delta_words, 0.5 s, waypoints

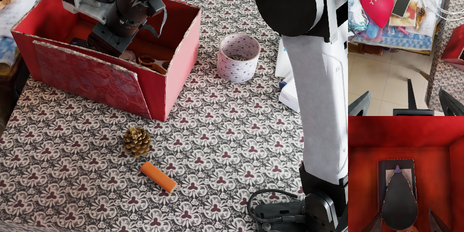R -138 513 532, -48 84 25, 39 -5 92, 59. L -464 254 401, -6 88 47, 100 1 10, 92. Camera 555, 0 82 58, 100 0 0

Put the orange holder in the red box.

R right 14 up 95 near 14 ccw 1 open 1 L right 0 tipaway 0
